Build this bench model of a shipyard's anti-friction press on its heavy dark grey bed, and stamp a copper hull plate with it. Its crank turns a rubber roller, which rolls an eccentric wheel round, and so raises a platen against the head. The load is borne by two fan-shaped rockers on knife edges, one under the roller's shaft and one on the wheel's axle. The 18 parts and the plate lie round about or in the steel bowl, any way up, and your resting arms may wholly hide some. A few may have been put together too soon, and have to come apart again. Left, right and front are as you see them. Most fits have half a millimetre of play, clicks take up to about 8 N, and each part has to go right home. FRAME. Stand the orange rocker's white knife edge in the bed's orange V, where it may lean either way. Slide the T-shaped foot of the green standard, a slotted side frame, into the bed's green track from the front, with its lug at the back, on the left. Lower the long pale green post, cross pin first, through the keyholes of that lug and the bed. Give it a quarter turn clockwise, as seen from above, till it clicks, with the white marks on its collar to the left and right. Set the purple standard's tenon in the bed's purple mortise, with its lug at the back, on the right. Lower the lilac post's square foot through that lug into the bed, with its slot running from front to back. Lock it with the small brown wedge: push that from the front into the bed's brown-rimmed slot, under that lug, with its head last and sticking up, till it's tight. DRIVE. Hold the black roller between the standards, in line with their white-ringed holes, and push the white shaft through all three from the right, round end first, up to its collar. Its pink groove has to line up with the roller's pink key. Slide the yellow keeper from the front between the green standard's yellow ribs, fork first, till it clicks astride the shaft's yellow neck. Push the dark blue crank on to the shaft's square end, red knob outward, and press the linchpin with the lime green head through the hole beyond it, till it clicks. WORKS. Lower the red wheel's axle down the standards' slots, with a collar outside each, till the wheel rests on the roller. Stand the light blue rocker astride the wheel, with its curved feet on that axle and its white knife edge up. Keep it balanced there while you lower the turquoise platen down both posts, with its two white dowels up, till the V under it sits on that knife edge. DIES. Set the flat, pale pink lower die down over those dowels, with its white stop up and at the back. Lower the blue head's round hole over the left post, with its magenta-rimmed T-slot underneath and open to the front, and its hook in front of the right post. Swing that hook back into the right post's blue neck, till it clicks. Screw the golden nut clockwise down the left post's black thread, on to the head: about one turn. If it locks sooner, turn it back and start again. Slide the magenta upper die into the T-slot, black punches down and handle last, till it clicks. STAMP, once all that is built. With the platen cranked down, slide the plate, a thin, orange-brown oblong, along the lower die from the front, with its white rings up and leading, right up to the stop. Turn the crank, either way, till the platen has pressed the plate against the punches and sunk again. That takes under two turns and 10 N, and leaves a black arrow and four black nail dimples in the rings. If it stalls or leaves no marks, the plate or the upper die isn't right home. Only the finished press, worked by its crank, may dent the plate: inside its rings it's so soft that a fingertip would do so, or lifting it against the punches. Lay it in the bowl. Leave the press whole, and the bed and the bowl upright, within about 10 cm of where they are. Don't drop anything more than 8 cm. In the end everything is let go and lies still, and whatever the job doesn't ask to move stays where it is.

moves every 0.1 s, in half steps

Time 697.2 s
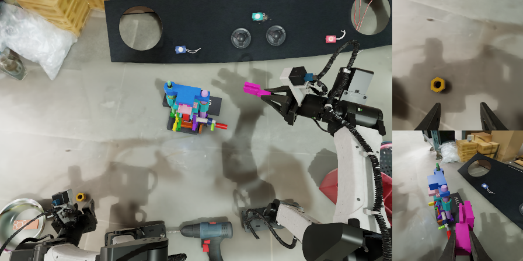C572 R545635319419536546549501587016 L410688249486573567597497524048

L418552466523490523500
L447532486518498514500
L470518498515502506500
L487504506514502504500
L493496507512502503500
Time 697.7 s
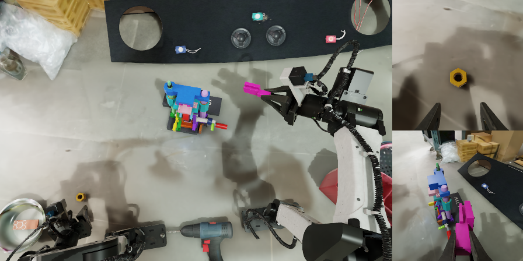C572 R545635319419536546549501587016 L401698244481568571596498528048

L491490507511500505500
L495490507510500503500
L495492507510500501500
L497492508510500501500
L497494506508498501500
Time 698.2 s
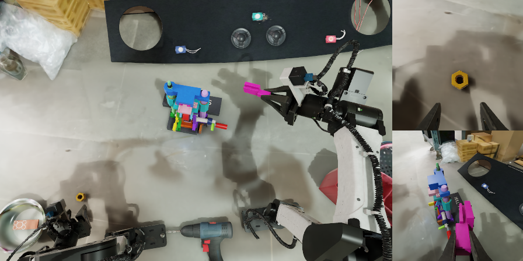C572 R545635319419536546549501587016 L400698245480566573596499528048

L498494504506498501500
L500496502
hold
hold
hold
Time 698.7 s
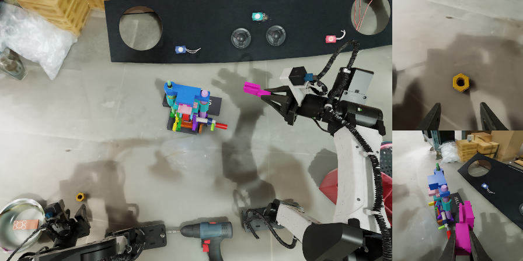C572 R545635319419536546549501587016 L400697245479564574596499528048

hold
L491512509498498500500
L477520519496496502500
L483528524
L495534528497498496500
L498532518497496494500
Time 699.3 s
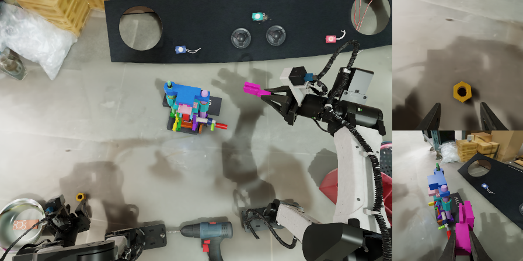C572 R545635319419536546549501587016 L398699249479563575596499528048

L497528512495496495500
L495524509494496497500
L497524508492498497500
L499526508492498497500
L499526508492498497500
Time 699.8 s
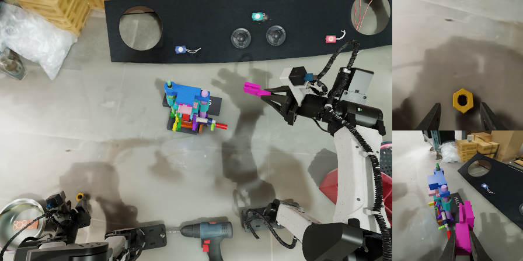C572 R545635319419536546549501587016 L397701252480563575596498528048

L499526508492496497500
L499526508492496497500
L503526506492498497500
L505526505492498497500
L506522503492498497500
